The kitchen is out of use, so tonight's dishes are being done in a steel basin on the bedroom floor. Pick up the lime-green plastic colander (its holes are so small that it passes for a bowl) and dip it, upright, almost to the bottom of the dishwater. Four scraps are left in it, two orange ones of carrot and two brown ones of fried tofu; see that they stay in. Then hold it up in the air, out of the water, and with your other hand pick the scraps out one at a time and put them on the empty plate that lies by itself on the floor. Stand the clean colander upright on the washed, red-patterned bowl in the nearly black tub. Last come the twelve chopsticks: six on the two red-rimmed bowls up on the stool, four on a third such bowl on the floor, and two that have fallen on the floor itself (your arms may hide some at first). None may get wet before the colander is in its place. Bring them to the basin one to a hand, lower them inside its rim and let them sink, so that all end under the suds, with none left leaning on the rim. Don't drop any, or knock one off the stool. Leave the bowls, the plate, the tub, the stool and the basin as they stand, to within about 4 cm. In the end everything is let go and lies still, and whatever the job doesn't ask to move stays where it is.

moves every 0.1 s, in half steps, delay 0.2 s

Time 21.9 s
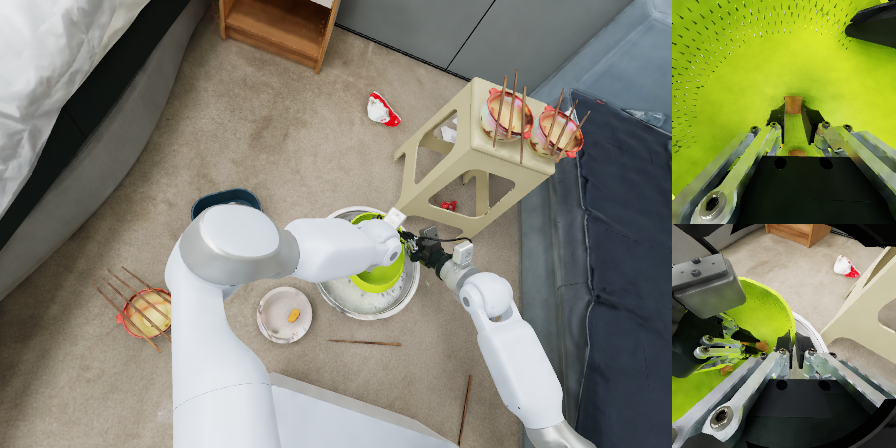C564 R598703332466564568590501544008e647648193 L586721325533590530578491438023e488606275

hold
hold
hold
hold
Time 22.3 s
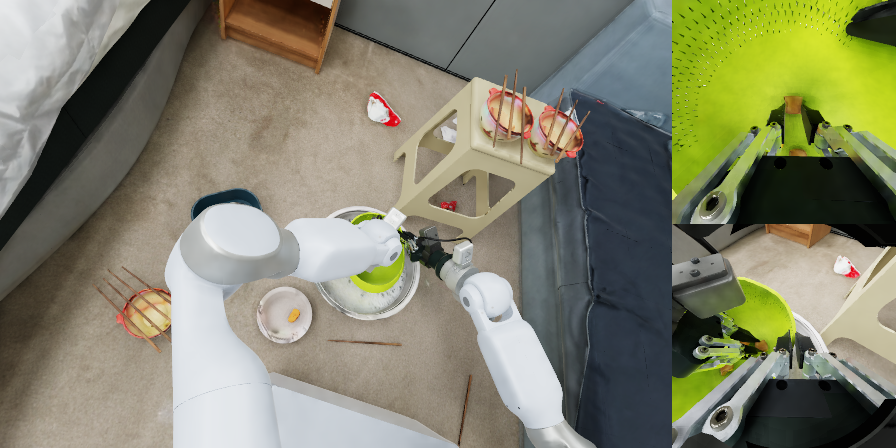C564 R598703332466564568590501544008e647648193 L586721325533590530578492438023e488605275

L496482493
L488464489
L478434482
L473412473
L462396459
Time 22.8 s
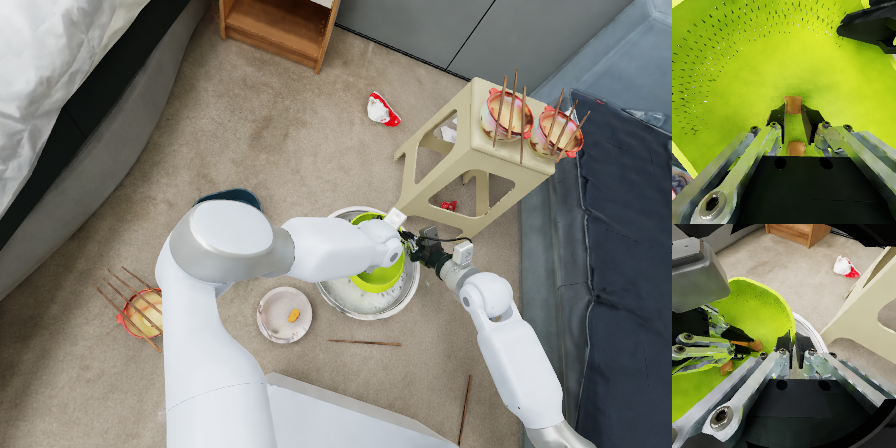C564 R598703332466564569590501544008e647648193 L583716323532590530578492439023e484602275

L451390448499504498500
L425422433496508501500
L410456425494508502500e404452454
L393492418493508504500e408462445
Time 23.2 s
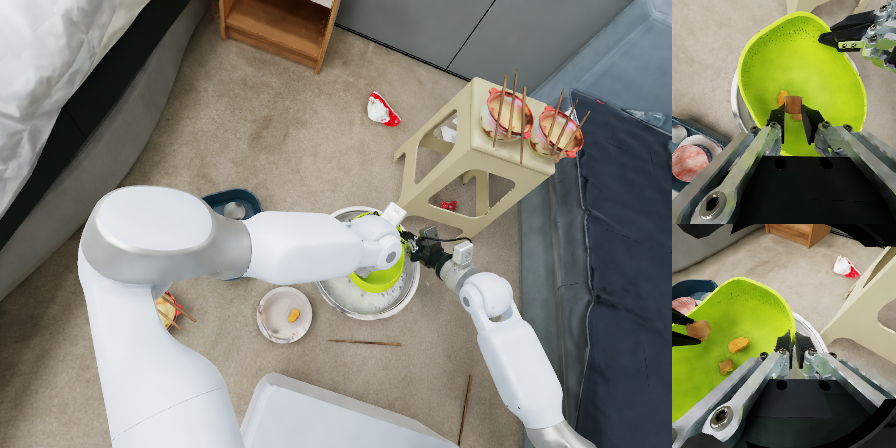C564 R598703332466564569590501544008e647648193 L572697315532590529578492438023e468592271

L392506420495510504500
L400540426495508504500
L410568432495506504500
L428602443
